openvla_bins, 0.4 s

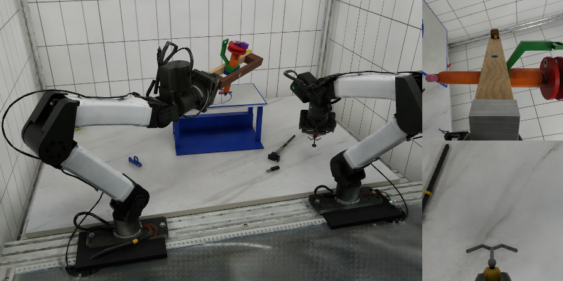R 333 -21 1219, 17 46 87, 97 10 -24, 11. L 12 -164 1054, 52 -43 74, 21 -78 -59, 24. Camera 685, 0 -87 -49

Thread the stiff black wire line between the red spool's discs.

138 128 126 131 128 127 0 128 128 128 128 128 128 0
